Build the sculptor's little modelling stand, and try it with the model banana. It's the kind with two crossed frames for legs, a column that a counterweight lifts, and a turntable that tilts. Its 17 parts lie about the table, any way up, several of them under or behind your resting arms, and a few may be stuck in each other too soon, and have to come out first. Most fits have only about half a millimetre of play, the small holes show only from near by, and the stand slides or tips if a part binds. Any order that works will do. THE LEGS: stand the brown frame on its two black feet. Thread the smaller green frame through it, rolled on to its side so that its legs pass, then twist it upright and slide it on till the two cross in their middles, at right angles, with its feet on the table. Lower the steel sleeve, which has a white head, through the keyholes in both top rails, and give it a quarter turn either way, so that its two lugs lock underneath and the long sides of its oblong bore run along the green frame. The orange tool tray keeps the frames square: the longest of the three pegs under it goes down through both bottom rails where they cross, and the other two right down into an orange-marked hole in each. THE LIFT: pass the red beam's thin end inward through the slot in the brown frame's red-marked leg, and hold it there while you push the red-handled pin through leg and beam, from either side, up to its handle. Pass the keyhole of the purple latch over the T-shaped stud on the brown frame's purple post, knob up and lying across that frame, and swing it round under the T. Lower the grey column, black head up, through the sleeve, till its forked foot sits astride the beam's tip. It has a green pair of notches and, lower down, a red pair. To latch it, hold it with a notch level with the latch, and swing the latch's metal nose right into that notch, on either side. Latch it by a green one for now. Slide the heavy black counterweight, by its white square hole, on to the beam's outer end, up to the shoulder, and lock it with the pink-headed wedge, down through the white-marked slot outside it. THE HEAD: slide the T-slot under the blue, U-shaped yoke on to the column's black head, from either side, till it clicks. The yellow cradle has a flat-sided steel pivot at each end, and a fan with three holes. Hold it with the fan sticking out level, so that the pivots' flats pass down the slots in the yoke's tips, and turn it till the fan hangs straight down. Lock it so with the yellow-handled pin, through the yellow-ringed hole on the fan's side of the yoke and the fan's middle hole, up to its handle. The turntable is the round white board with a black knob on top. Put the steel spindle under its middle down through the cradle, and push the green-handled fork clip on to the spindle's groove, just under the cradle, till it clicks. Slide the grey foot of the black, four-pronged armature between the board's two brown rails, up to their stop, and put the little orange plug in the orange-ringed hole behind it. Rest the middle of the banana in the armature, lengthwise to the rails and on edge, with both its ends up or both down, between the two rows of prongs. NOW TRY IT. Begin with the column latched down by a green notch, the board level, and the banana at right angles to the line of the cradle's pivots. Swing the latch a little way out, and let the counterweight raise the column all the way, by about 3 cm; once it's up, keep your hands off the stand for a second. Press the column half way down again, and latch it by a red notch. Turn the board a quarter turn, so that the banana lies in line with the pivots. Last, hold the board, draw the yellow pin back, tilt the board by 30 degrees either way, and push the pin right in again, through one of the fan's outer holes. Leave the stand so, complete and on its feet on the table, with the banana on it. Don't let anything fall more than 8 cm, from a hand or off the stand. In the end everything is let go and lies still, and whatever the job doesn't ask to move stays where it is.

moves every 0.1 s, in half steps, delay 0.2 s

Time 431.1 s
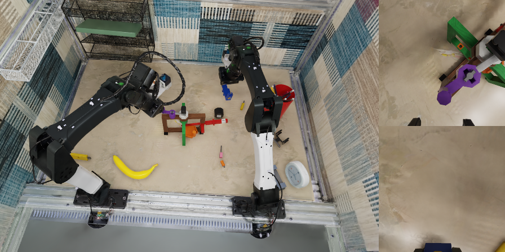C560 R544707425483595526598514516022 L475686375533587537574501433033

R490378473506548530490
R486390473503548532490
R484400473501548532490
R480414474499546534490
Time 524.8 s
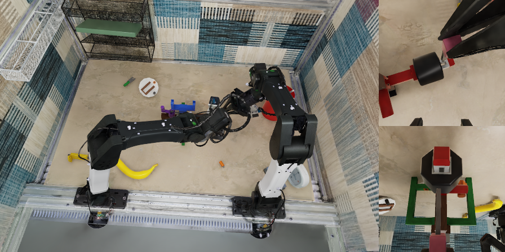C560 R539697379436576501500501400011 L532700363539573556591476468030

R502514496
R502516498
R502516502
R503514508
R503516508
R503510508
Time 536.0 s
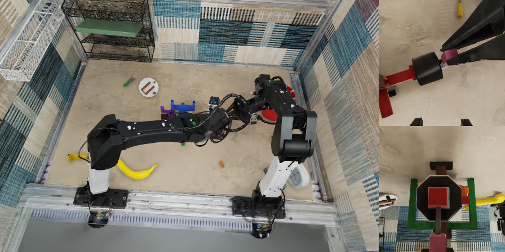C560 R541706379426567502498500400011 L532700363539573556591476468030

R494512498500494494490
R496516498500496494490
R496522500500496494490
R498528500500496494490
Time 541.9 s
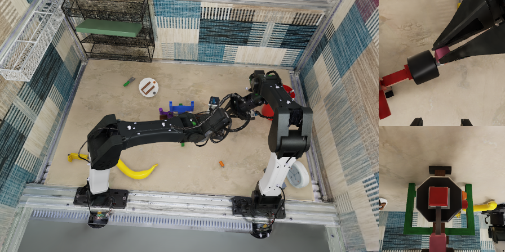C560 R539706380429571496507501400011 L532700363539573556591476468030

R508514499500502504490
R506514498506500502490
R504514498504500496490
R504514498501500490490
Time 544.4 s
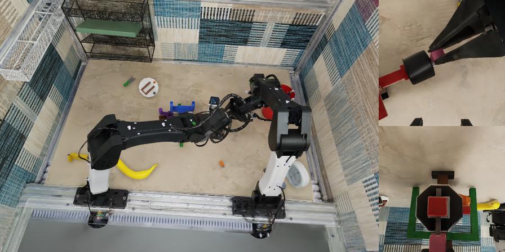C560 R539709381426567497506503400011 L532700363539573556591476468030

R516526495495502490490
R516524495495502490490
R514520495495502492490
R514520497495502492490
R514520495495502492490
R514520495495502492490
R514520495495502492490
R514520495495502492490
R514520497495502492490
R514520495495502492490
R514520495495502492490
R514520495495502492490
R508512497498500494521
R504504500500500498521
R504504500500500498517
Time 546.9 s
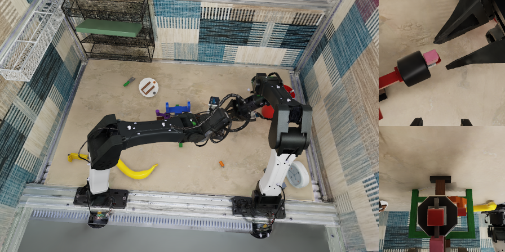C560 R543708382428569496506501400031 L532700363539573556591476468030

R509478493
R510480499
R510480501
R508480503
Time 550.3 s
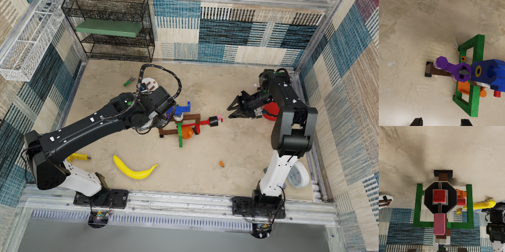C560 R546703381428570498506503400031 L473682361505584553594479525030

L405512490491462509500
L403514488489458511500
L417512489491464511500
L413518487489462511500
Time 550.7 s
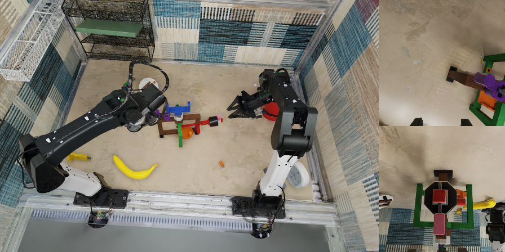C560 R546703381428570498506503400031 L463684361495587549590482541030

L408520483489458513500
L420516484491466511500
L418518480491464513500
L414520479489460513500
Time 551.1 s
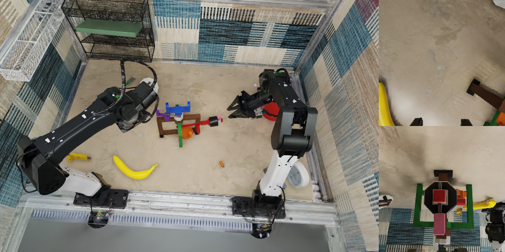C560 R546703381428570498506503400031 L450688361481589541579489561030

L426516482491466511500
L422520478489464513500
L418526476487462515500
L428522478489468515500
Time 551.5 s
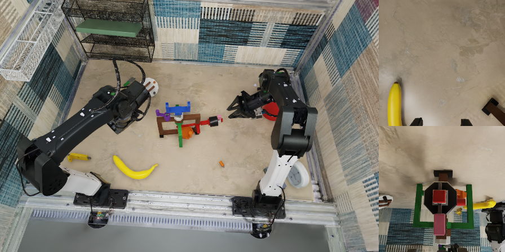C560 R546703381428570498506503400031 L441691360473590533567493574030

L426528474487466517500
L426534472485464517500
L430532474485468517500
L430536472483468517500
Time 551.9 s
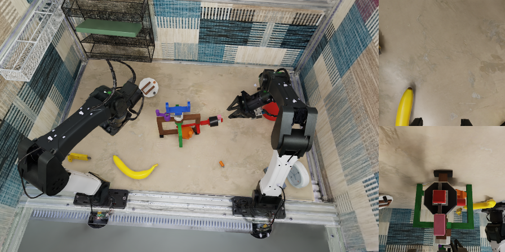C560 R546703381428570498506503400031 L432695358465590524554499584030

L429540470481468518500
L431540471481470518500
L433546469481472518500
L435548467481474518500
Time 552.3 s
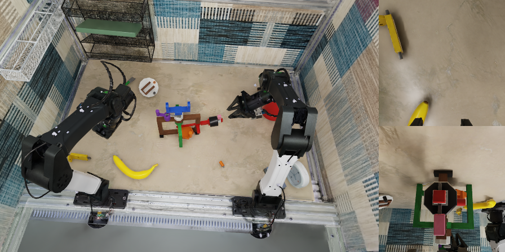C560 R546703381428570498506502400031 L422702355457590510538508592030

L433552463481474518500
L447536470485482515500
L458530473487488513500
L464524475487490511500
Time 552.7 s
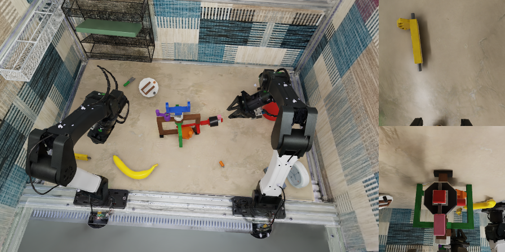C560 R546703381428570498506502400031 L413710351451587496524518595030

L462526471485490511500
L466524471485492511500
L470518474487496511500
L474514476487496509500
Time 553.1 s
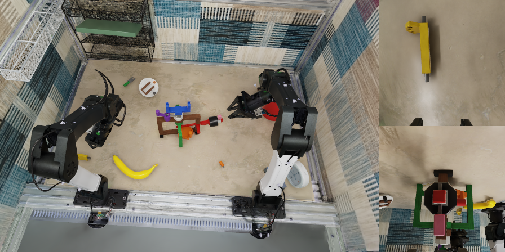C560 R546703381428570498506502400031 L409715349450586489517522596030

L476510478487498509500
L476510476487498509500
L476510474485498509500
L476508474485498509500
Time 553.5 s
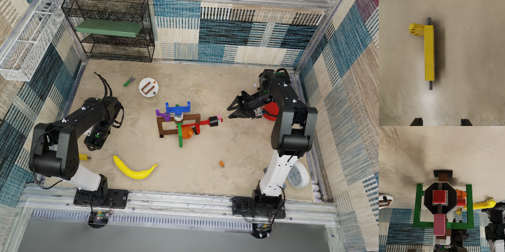C560 R546703381428570498506502400031 L407718348449585487514524596030

L478504476487498507500
L482500479489500507500
L486498481489502507500
L486496481489502507500
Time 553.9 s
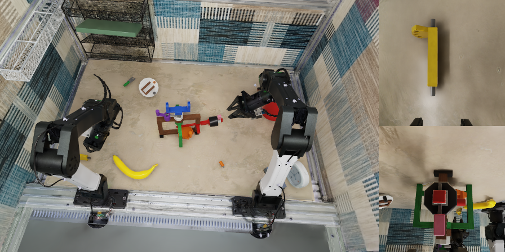C560 R546703381428570498506502400031 L405720346448584484512525596030

L488496479487502507500
L488496479487502507500
L488496479488502505500
L493494483490500503500
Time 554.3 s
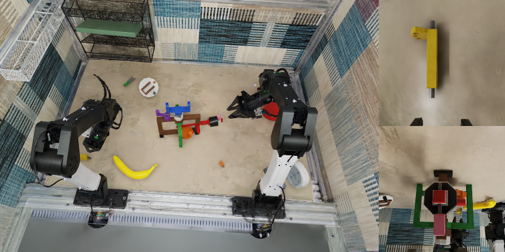C560 R546703381428570498506502400031 L405721347447583484512526596030

L495496486494500502500
L498496494
hold
hold
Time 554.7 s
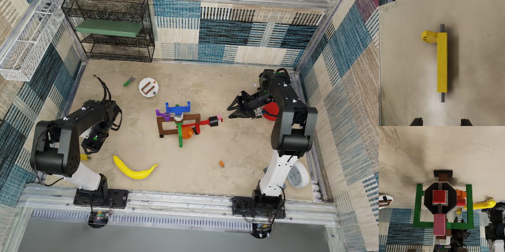C560 R546703381428570498506502400031 L403720344445582481512530594030

hold
hold
L488522497
L477538494
L475542494500500500500
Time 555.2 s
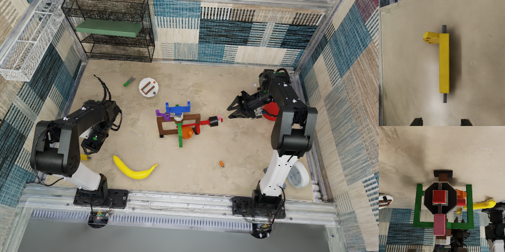C560 R546703381428570498506502400031 L403720344445581480512531594030

L478538506
L481536516506504502500
L481536512506502502500
L483532511506502502500
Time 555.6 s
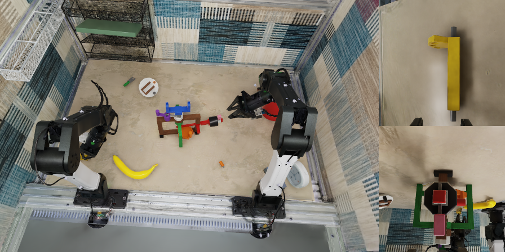C560 R546703381428570498506502400031 L399726340445581477511534593030

L487524513508502501500
L489522515508502499500
L491520513506502500500
L489520511
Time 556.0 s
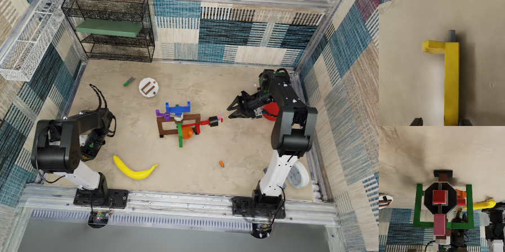C560 R546703381428570498506502400031 L397730340445580478511533594030

L491520509
L491518509
L495514510
L497510510
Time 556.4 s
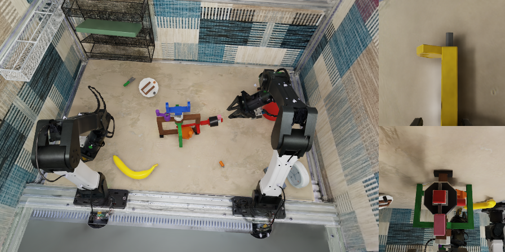C560 R546703381428570498506502400031 L396732340445581478511533594030

L497506510
L497506508
L499504508
L499504508
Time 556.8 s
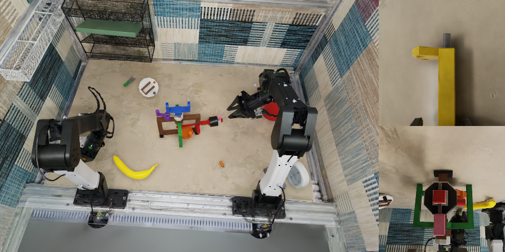C560 R546703381428570498506502400031 L395733340445581479512533594030

L498504506
L498504504
hold
hold
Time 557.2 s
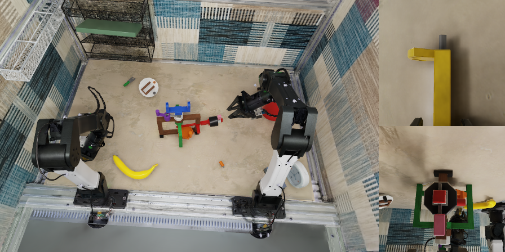C560 R546703381428570498506502400031 L395733341445581480512531594030

L500500500500500500470
L500500500500500500470
L500500500500500500489
L500500500500500500489
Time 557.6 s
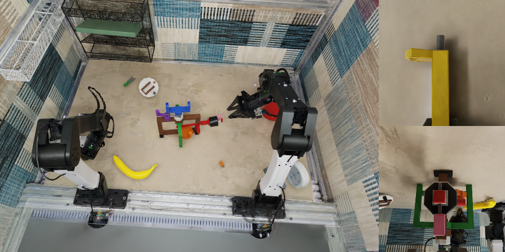C560 R546703381428570498506502400031 L395733341445581480512531594011

L500500500500500500489
L500500498
L500500500
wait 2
L500488500
L500476500
L500458500
L500440504
L501448508
L500466502
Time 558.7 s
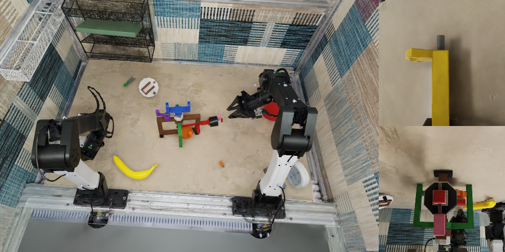C560 R546703381428570498506502400031 L395731340445581479512532594012

L502482496
L502486498
L500488502
L500488504
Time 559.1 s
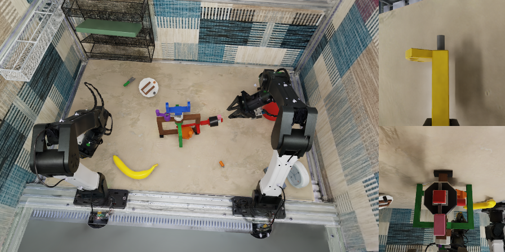C560 R546703381428570498506502400031 L395727341445581480512532594012

L500488506
L500490506
L500494504
hold
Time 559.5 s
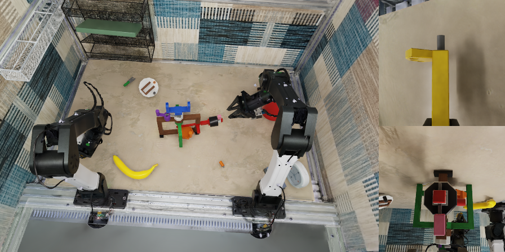C560 R546703381428570498506502400031 L395726341445581480512532594012

hold
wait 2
R496498498510492497509 L519498515501514492490
R490494497518484497509 L538494525503528486490
R488492495526478496505 L555492534504540480490
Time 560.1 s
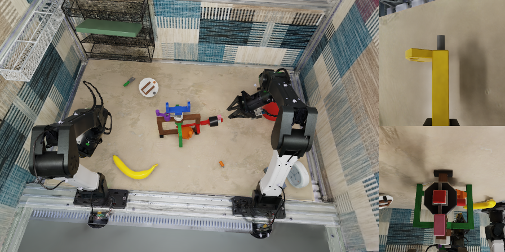C560 R546703381428570498506503400033 L395726341445581480512531594012

R483488493532474495500 L565492537504546474490
R483482491536472495500 L567492533502546474490
R483478487540470495500 L567492531502546474490
R483476487544468493500 L570492528502548474490
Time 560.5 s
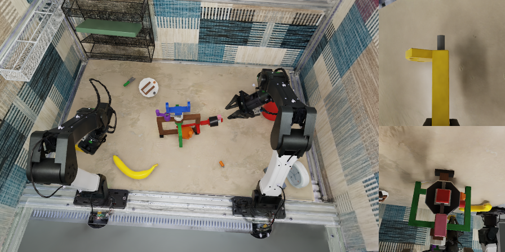C560 R544703382428570498514511402039 L401724346449585493532527591012

R483476485546464492500 L570490524502548474490
R483478485550462492500 L572488524502548474490
R483478485550462492500 L572486522504550476490
R483480485552462492500 L574486520504550476490
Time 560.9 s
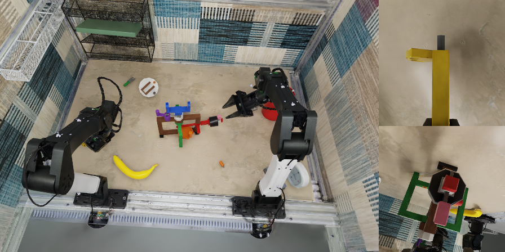C560 R541700380429570500527528408039 L411721349458591505555521581012

R483478487554462492500 L576484518504550476490
R483480487554460492500 L576482518506550477490
R483480487553460490500 L576480516506552477490
R483480489553460490500 L577478512508552477490
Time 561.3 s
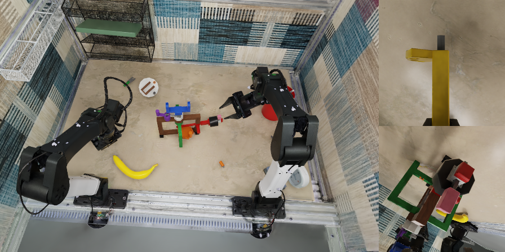C560 R538697378430571502543545421039 L420718351470594516575513565012

R485480487554460492500 L577476512508552477490
R485480489556462492500 L579474508508552477490
R485480489556462492500 L579472508510552477490
R483480489556462492500 L579470504510552477490
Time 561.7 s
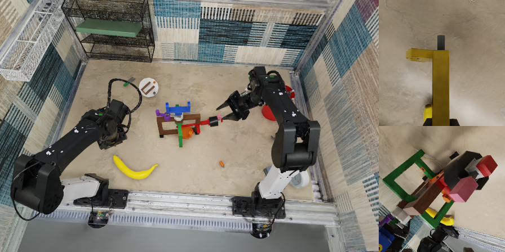C560 R535694376431572505556558441039 L429715351483596524590505544012

R483480491556460492500 L578468502510552477490
R485482491556462492500 L578466498512554477490
R485484491557462491500 L578466496512554477490
R483484489557462491500 L578464492514554477490
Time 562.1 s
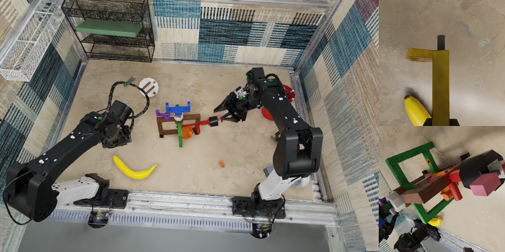C560 R532692373431572508566567465039 L438711350497596529598497520012

R483482491557462491500 L578462492514554477490
R483482493559462491500 L577460490514554477490
R484484495559462491500 L577456488516554477490
R483484493559462491500 L577454484516554477490
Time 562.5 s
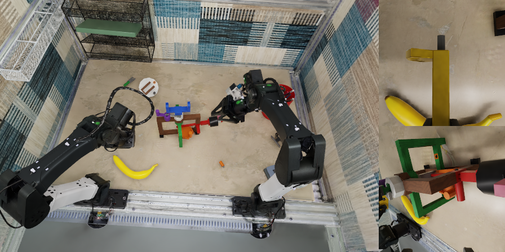C560 R529691370431571511571570492039 L447707347512594532599489495012

R482484495559462491500 L577454480516554477490
R484484495557466491500 L571454480516550477490
R486486499552470492500 L563458481516546479490
R488486501548474494500 L557462483514540479490
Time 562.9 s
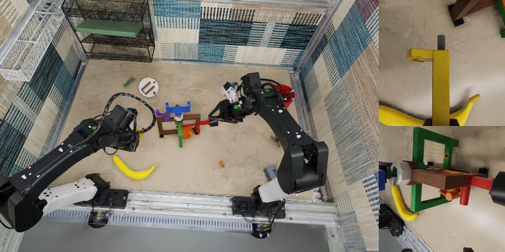C560 R526690368430570514572567520039 L454702344526591533594484470012

R492488505538482495500 L548468492511528481490
R494490502534484495500 L544470496511524483490
R492488503530486496500 L542470497511522483490
R492488503530486496500 L542470495511522481490
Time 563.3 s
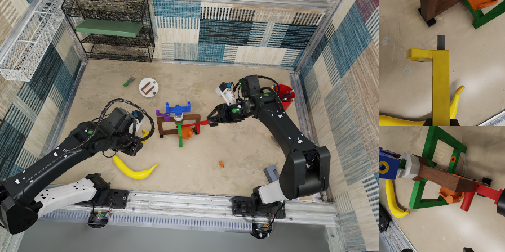C560 R525689366430569517570561538039 L458699340535588531587482454012

R492488503528488498500 L540468497511522481490
R494488500528488498500 L540468497511520481490
R494488500528488498500 L542468497509522483490
R494488500526488498500 L542470497509520483490
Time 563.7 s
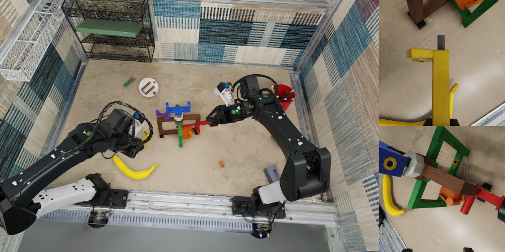C560 R524689366430569518568557546039 L460697339539587530583481447012

R494488502522492498500 L536472501509514483490
R496488504520494498500 L532478501507510485490
R496490504518496499500 L531478506507508485490
R498490504516498499500 L531480506505508486490
